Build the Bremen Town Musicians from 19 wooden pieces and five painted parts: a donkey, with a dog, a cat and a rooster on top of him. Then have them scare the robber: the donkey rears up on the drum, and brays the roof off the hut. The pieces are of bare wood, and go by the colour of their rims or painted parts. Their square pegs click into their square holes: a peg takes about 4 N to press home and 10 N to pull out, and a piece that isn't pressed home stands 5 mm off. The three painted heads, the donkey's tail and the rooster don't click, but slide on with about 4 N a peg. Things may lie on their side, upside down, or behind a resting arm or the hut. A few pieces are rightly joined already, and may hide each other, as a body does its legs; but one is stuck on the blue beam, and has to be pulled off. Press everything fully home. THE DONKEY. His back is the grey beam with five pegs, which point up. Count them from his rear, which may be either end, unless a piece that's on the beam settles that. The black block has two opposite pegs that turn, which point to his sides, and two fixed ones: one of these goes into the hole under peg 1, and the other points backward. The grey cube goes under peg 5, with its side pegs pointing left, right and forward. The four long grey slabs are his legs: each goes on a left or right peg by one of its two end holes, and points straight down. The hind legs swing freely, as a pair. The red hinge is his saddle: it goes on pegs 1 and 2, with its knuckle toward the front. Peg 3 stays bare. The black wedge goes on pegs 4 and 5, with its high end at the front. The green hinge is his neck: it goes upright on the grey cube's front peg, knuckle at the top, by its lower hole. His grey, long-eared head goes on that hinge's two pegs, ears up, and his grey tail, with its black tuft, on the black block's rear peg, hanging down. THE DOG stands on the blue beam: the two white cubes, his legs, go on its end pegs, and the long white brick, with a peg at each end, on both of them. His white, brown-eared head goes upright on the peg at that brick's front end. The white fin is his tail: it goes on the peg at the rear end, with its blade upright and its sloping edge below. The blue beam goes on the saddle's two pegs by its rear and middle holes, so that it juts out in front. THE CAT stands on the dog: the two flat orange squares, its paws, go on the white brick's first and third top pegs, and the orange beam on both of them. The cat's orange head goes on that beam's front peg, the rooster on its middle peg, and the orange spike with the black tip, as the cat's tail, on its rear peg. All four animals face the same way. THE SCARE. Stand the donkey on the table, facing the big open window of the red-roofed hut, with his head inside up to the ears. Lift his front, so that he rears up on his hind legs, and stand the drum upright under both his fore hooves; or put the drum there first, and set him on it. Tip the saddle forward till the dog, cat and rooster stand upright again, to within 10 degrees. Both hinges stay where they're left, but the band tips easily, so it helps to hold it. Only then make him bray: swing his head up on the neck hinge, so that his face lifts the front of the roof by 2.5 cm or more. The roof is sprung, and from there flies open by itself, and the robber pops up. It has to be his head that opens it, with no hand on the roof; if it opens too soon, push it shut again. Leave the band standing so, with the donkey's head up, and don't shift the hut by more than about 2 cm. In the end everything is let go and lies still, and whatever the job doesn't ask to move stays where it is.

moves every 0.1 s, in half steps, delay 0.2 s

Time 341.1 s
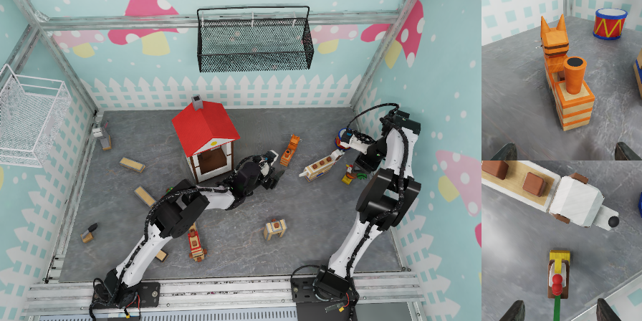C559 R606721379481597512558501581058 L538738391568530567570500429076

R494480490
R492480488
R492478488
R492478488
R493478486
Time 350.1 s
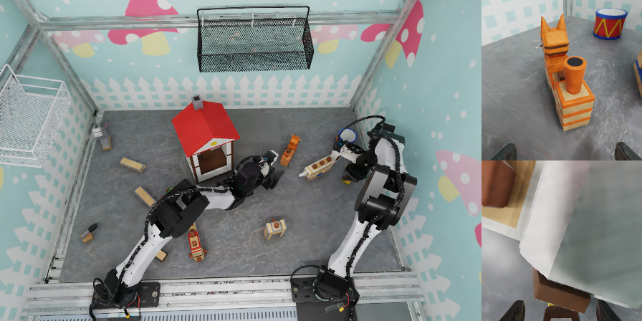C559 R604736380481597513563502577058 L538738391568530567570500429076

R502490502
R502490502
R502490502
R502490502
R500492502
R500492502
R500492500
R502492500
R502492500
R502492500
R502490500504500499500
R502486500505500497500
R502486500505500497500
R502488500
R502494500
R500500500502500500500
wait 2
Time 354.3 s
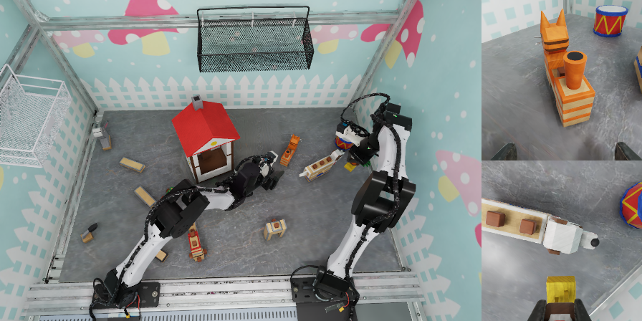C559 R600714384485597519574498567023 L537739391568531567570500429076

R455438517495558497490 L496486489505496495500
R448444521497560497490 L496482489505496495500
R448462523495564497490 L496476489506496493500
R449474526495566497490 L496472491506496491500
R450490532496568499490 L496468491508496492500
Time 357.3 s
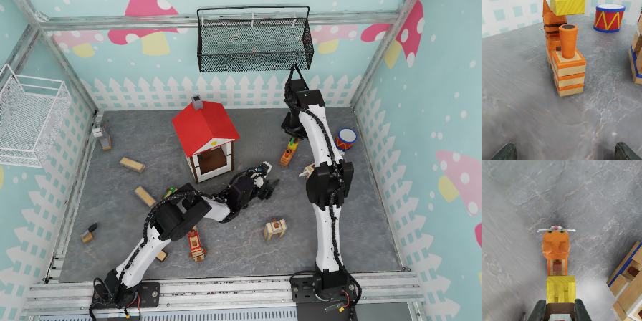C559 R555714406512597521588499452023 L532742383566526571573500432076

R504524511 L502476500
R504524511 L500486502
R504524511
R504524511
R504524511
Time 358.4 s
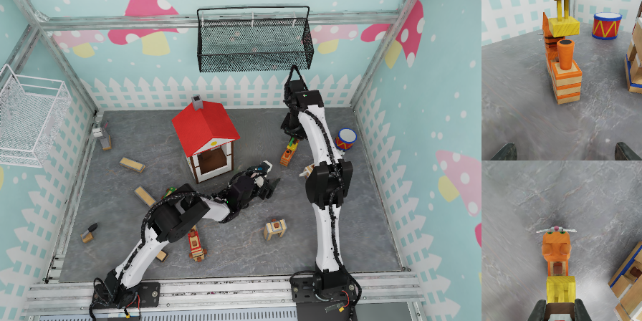C559 R555715406512597520587499452023 L532739383566524571573500432076

R502512509
R502512509
R502512509
R503510507
R503504505
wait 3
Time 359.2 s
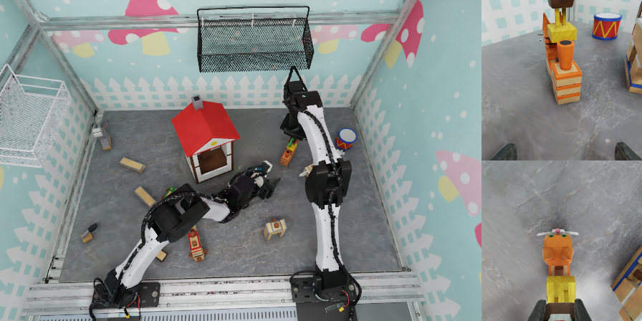C559 R554717407512597520587499451023 L533738383566524571573500432076

hold
R500504502
R499510506502502500490
R495518505
R491522504502500500490
R491512504
R492502507
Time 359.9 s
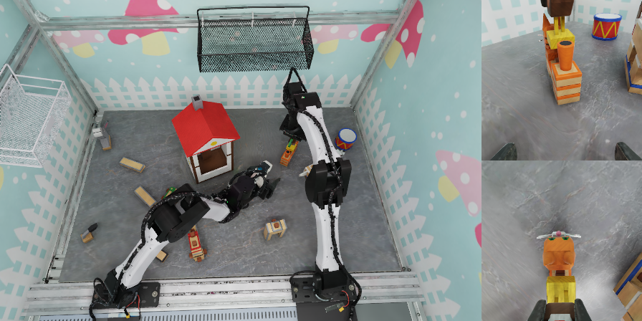C559 R554720407513597519587499450023 L533738383566524571573500432076

R494496507508498502490
R493496505506498501490
R493486505506498501490
R495476503506498501490
R500478502
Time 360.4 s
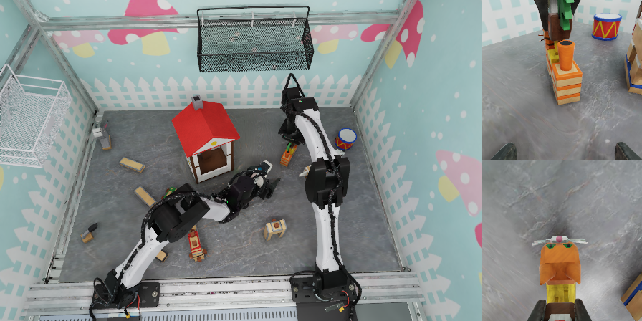C559 R554726408513598518587498450023 L533738383566524571573500432076

R504482499504500499490
R504482499
R502480500
R502480500
R502480500
R504480499
R504480499
R502482500
R502482500
R500498498500500500490
R498514498496500499490
R498528491492500500490
R499540485488500499490
R500556480484500499490
R500570473480500500490
R501570469476500499490
R500578463471500500490
R500576463471500500490
R500576463471500500490
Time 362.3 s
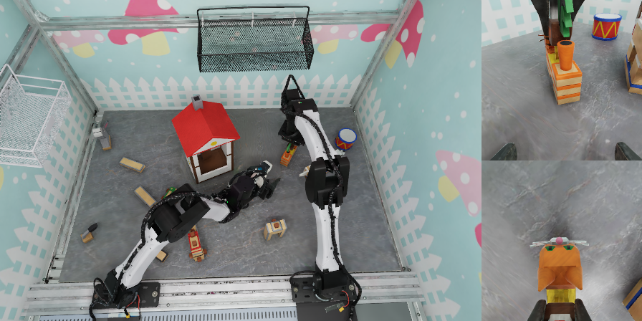C559 R554727408513598518587498450023 L533738383566524571573500432076

R498576463471500500490
R498576463471500500490
R500576463471500500490
R500576463471500500490
R500556473480500500490
R500536484488500499490
R500518492494500501490
R500498500500500500490
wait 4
R500490500
R500482500502500498490
R500466500
R500454500505500497490
R513430495508506493490 L509498498502506502500
R528422486506510489490 L517496496503512503500
R531436480504510491490 L519494496503514503500
R543430473506516491490 L528490494505522503500
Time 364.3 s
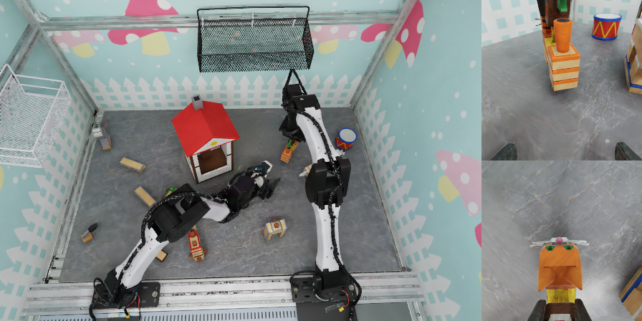C559 R555721408513597521586499449023 L533738383566524571573500431076

R551422464508522492490 L536486494505528503500
R560408460512526492490 L540484494505532503500
R568394453517532496490 L538486496503536503500
R568394449519536498490 L536490496502540502500
R557412455516532500490 L532496495500536502500
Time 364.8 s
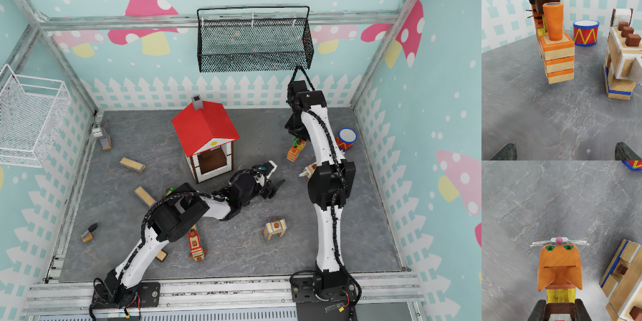C559 R562711404519596521580497439023 L538735381576521561562502422076

R553422452514534501490 L531494490498540500500
R552434448510536502490 L530490486498544500500
R540448456506528501490 L523492487498536500500
R541454454504530501490 L519486486498536498500
R539462453502528500490 L518486483498536498500
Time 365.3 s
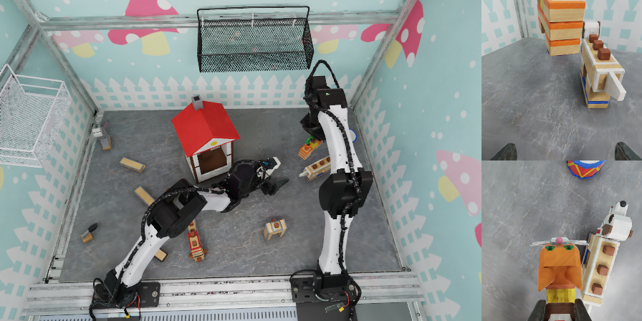C559 R571701397522595522567502426023 L543732381587519545546500411076

R537464451500528500490 L518484483499536496500
R531466460500520498490 L513490488498528498500
R526474465500516500490 L508494490498522500500
R521480468498512500490 L506498489498520502500
R521484470498512500490 L508498490500518500500
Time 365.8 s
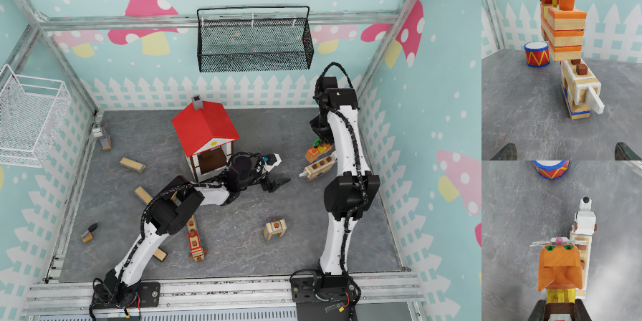C559 R576699391523596517555501416023 L545728379594515530531498405076

R519484471498512500490 L506498493500516500500
R514484472498510500490 L505498497500512500500
R509486477498506502490 L504500499500510502500
R508490481497504503490 L504500501500506502500
R506496483498502508490 L503502503
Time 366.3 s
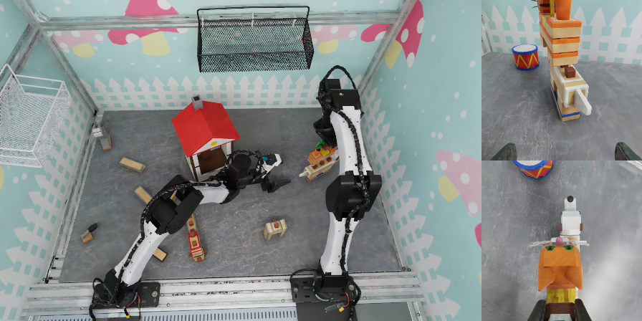C559 R579700389523596512550499413023 L545727378596514523523497403076

R503494484499502506490 L503504503
R501492486 L503504503
R500484492 L501504504
R500484492 L502504502
R500484492 L502504502
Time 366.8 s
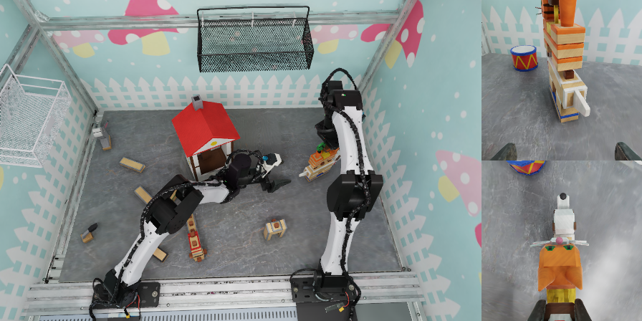C559 R580702387522597509548498412023 L546726378597514522522497403076

R500482492 L502504502
R500482492 L501502504
R500484492 L501502504
R500484492 L501502504
R500482492 L501504504
R502482492 L502504502
R500484492
R500482492
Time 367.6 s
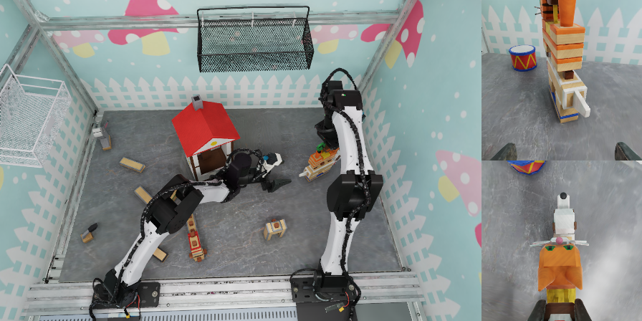C559 R580702387521597509548498412023 L546727378597515521522497402076

R500482492
R500484492
R500482492
R500482492
R500482492
R500482492
R500482492
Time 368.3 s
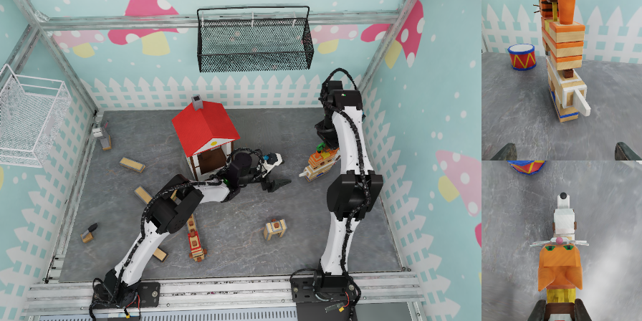C559 R580702387521597509548498412023 L546727378597515521521497402076

R502484492
R502484492
R501486494
R501490494
R501494494
R501494496
R503494497
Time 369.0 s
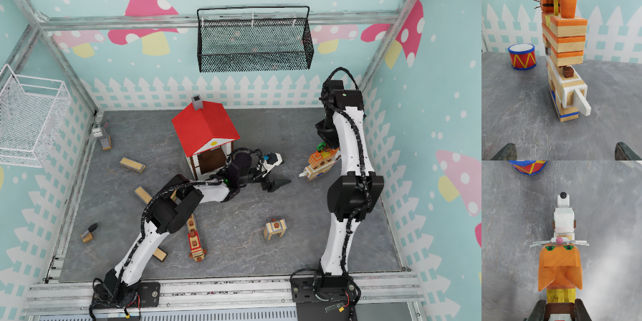C559 R579700387521597510548499412023 L546727378597515521521497402076

R503494497
R501494496
R501494496
R503494497
R503494497
R503494497
R503494497
R501494496
R501494496
R501494496
R501496496
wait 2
R502496498502500500490
R504494499504498501490
R508502502502500502490
R509512506
R508518510500498502490
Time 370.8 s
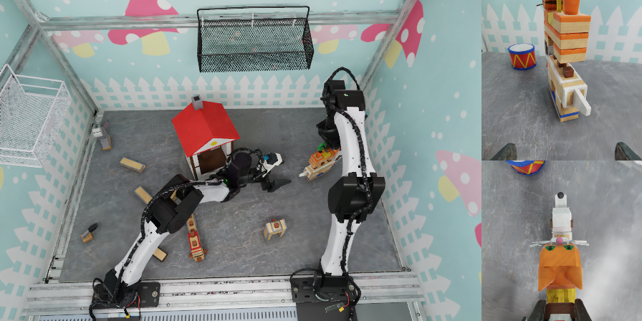C559 R580699386520597511547500412023 L546727378597515521521497402076

R504518511
R502508511
R502506511504496499490
R502506509
R502504509
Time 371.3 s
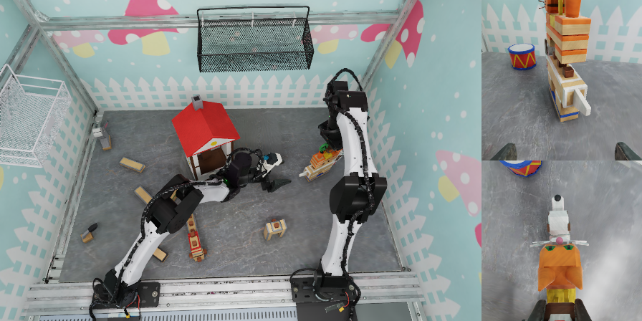C559 R581701386520598510547500412023 L546727378597515521521497402076

R502504509500498498490
R500510508
R499514506496498499490
R501516506
R501514506
R501514506
R499514506
R501514506
R501514506
R501514506
R499514506
R501514506
R499514506
R499514506
R501514506
R501514506
R499514506
R501514506
R501514506
R501514506
R499514506
R501514506
R499514506
R499514506
R501514506
R501514506
R501514506
R499514506
R501514506
R500510508497496497490
R500506510497496495490
R500510510495496495490
R502516511493496496490
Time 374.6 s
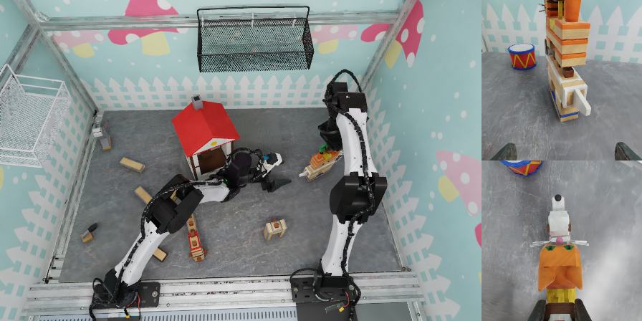C559 R581701386520597511547500412023 L546727378597515521521497402076

R508526510493496496490
R512528509495498495490
R510524508497498495490
R508522508
R505516507498500498490
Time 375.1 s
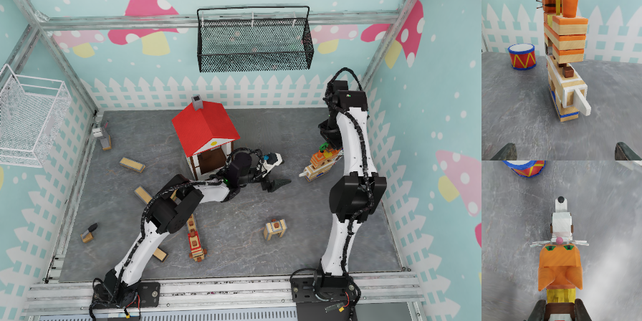C559 R581701387520597511548500412023 L546727378597515521521497402076

R499514504496500501490
R499514504
R499514504
R499514504
R499516506
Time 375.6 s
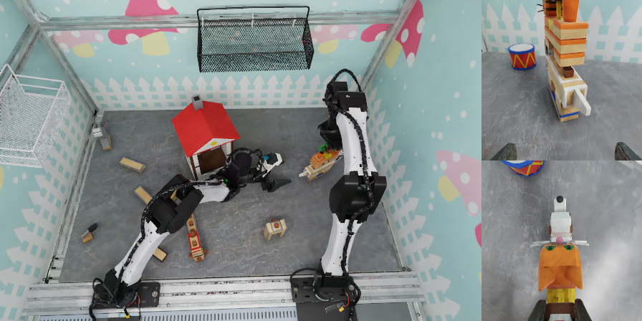C559 R581702387520598510548499412023 L546727378597515521521497402076

R499516506
R499516506
R499516506
R499516506
R499516506
R499514504
R500508502
hold
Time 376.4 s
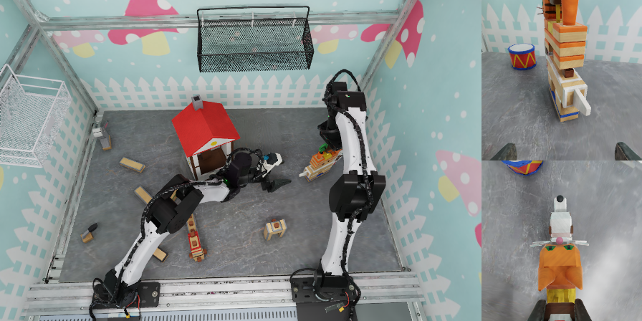C559 R581703387519598509548498412023 L546727378597515521521497402076

hold
hold
R504500501
R506500499500502500490
R506500499
R504500499
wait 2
R500500500
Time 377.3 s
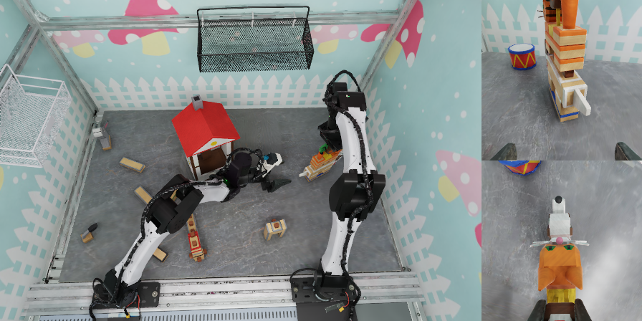C559 R582704387519598508547498412023 L546727378597515521521497402076

R496500499
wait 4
R500506500498500500490
R500512502
R500516502496500501490
R500518502
R500520502
R500516502
R500512502
R500506502
R498502502
hold
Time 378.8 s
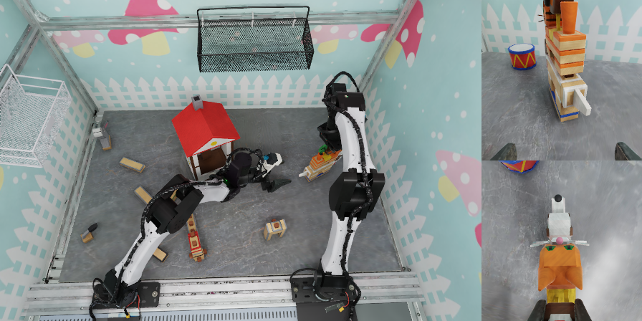C559 R582705387519598506548497412023 L546727378597515521521497402076

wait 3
R498508498500498498490
R497516495
R496530491498498500490
R495538487492498500490
R492556482485498503490
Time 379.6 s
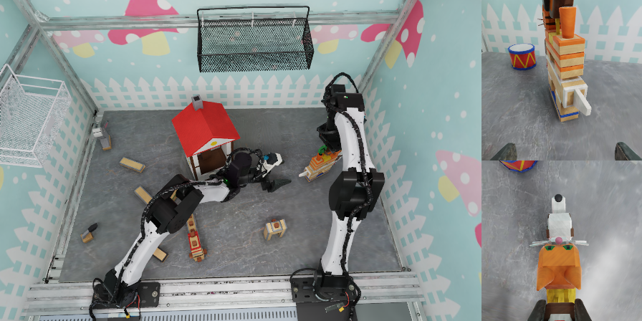C559 R582707387519598507548497412023 L546727378597515521521497402076

R489570477476498505490
R490576473472498506490
R488586469468498505490
R488586469468498505490
R490584471470498506490
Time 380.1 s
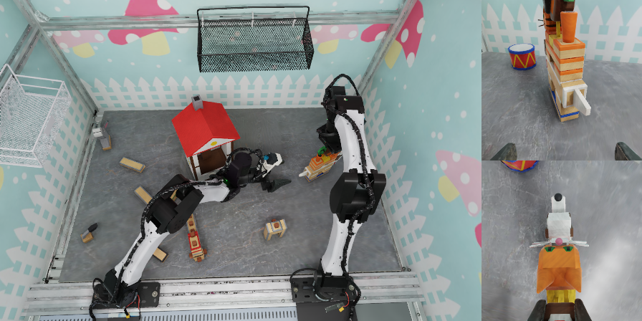C559 R582707387519598508548498412023 L546727378597515521521497402076

R495580476469500510490
R500580482467500511490
R498584479467498511490
R496584479467498511490
R485584466471498504490
R474586458474496496490
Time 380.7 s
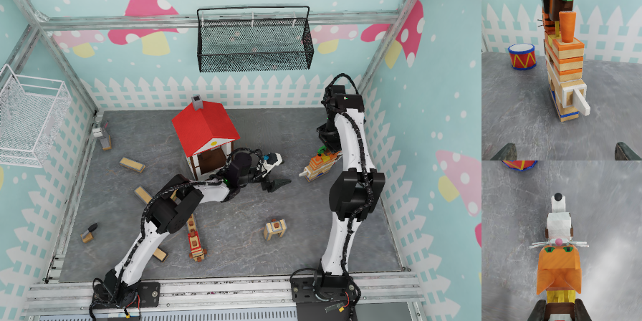C559 R582707387518598507548497412023 L546727378597515521521497402076

R476582460474496496490
R481582467473498500490
R490562479474500505490
R498542491482500506490
R500520498490500506490
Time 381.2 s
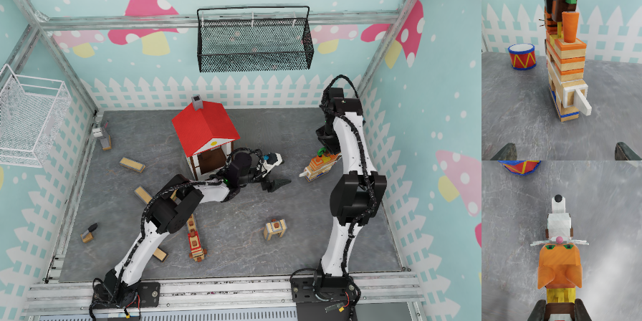C559 R582707386522597510548499412023 L546727378597515521521497402076

R503498503500500502490
hold
hold
hold
hold
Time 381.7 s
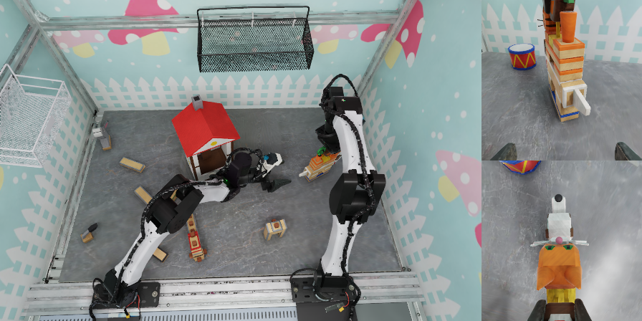C559 R581707387521597509548498412023 L546727378597515521521497402076

R498502500500498502531
R498502500500498502531
R498502500500498502525
R502500498
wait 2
R504500499
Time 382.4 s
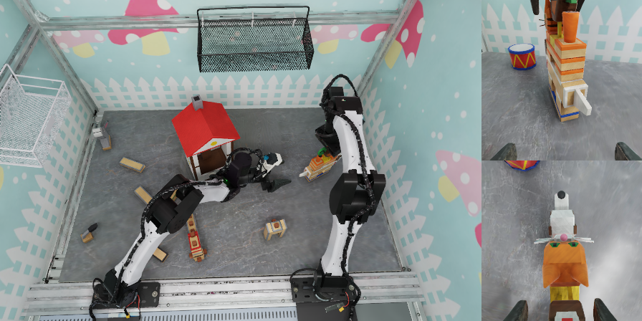C559 R581707387519598509548499412053 L546727378597515521521497402076

R502490498501498496500
R500480498503498495500
R497462495506498491500
R493446494508498490500
R492428490513500487500
R486414489516498483500
R489414485518500483500 L498496500496498501500
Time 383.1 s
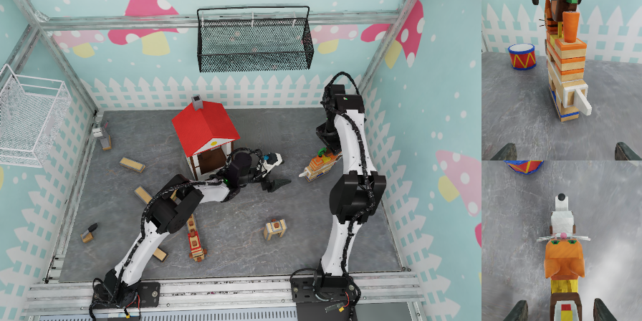C559 R581704387520597511548500412053 L546727378597515521521497402076

R497412485520502484500 L496494501493494503500
R512428490521506490500 L490486498480486508500
R523444499521506496500 L484476497468478514500
R527460506520506500500 L475466491459470518500
R530466513522504503500 L474446488458466515500
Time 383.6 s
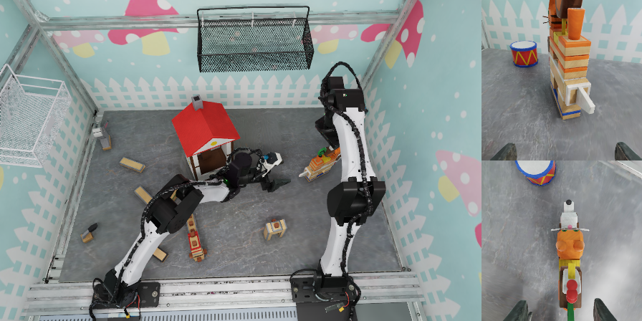C559 R579693387525595518550504413053 L545729378596518523524493403076

R529470519524502503505 L470440477458466515500
R524472520522496503505 L465454472455464517500
R518474522522494503505 L454474467453462520500
R517474526522492503500 L445486463452462522500
R517476526522490501505 L436490457452460522500
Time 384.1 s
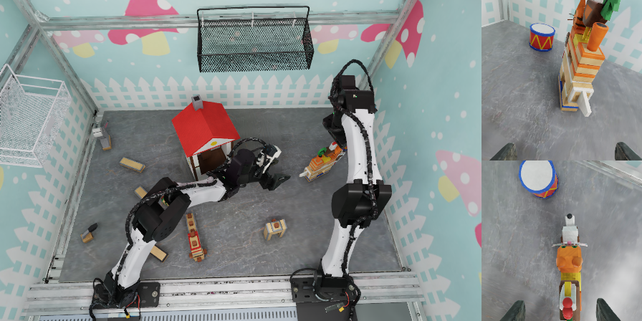C559 R584692389523594524547511412058 L541721376588533534543475413076

R519476527522488501500 L431488452454460523500
R517476526521488498505 L425486449456458521500
R518474529521488496500 L420486444456458521500
R516476530521486496500 L413492440456456521500
R516480530519484496500 L405498436456456521500
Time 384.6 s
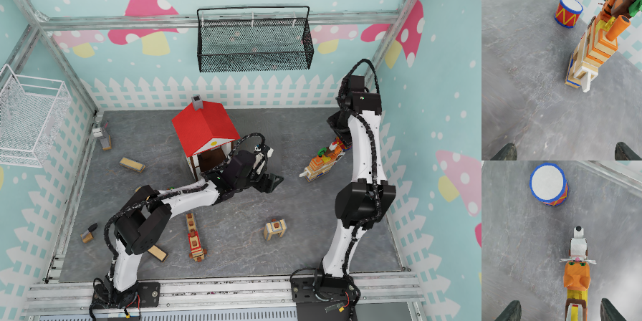C559 R588693393520593530550516415065 L531717369575552541564460434076

R516484530520484494505 L400502433458454522500
R518484531520484494505 L396506432460456522500
R511482525518488494500 L417508447469464518500
R510478527518488494500 L415510447471466518495
R512482527516486491500 L410514443471464520495
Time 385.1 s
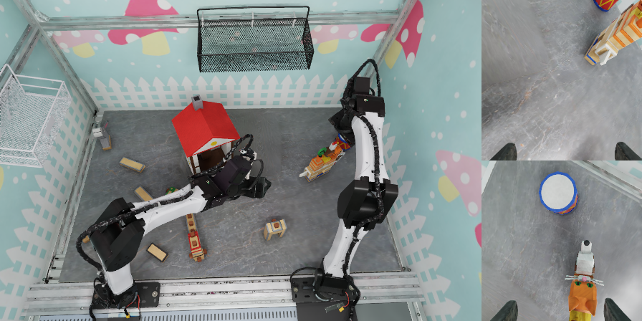C559 R591696397518592535557519420069 L517713358559568544581454463076

R511486525514488493500 L414514444473468519500
R515492524512488492506 L410508441476466517500
R514498528512486492506 L405508438476464517500
R512502527510488492500 L408512441477468520500
R512510527510486492500 L405514440477466520500
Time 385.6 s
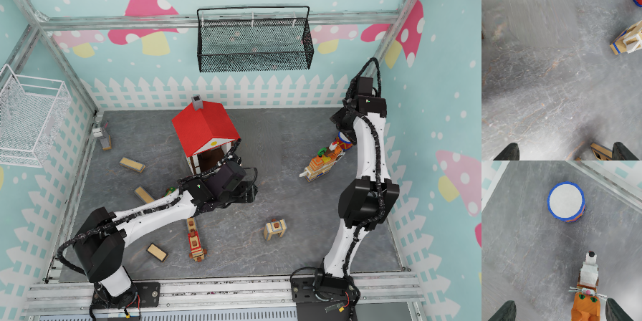C559 R593696399518591539562520424073 L506714351548576543588455483072

R514514530508486490500 L399518439475464521500
R514516530508488492500 L401522439477466522500
R515516532508488490506 L397520437477464522500
R517520534506486489506 L393522436477462522500
R516526530504486491500 L397522438479464522500
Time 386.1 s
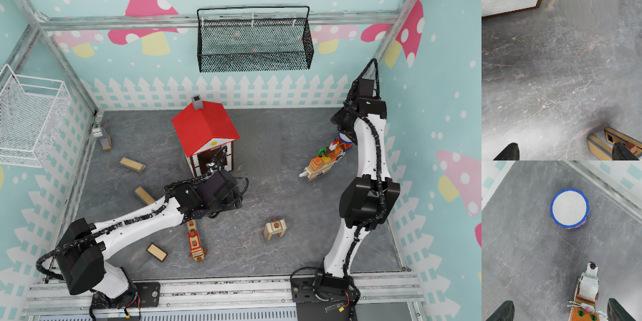C559 R595698402518589541567519429076 L494714343535584541591459506072

R518530531504486491500 L393524438479464522495
R516530530505486489500 L389526435478462524495
R514526530505488489500 L393526438481464522500
R515528532505488489506 L391528435480462524500
R518532531505488489506 L388528432480462524500
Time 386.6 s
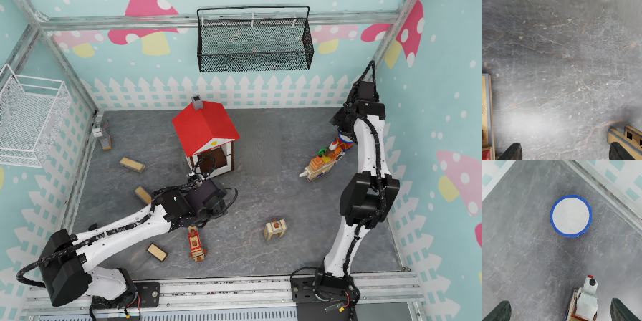C559 R597704405519589541574515434080 L479715334521590537589466531068

R519530527505488489500 L393528438482464525500
R521534525503488486500 L389530435482462527500
R523534527503488486500 L385530434481460529500
R521530527503490486500 L391530437482464527500
R523536526503490486507 L387530434481464529500
